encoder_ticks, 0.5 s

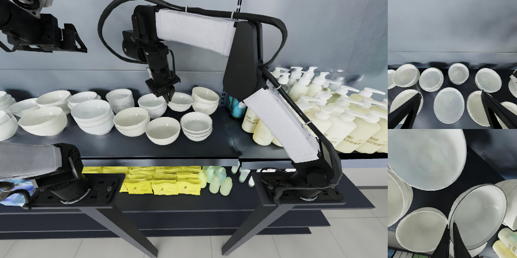R joints 59 142 148 -90 15 25, 288 88 129, 27 -5 -96, 52 -83 19, 3. L joints 18 52 65 -49 15 10, 274 357 299, 82 1 -58, 2 -100 0, 92. Camera -174 2 389, 75 -3 -66, -2 -100 2
2719,3666,3727,1019,2223,2336,3,2258,2641,2785,1487,2213,2165,92

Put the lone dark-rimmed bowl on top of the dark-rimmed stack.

2792,3476,3419,1109,2282,2342,0,2258,2641,2785,1487,2213,2165,92
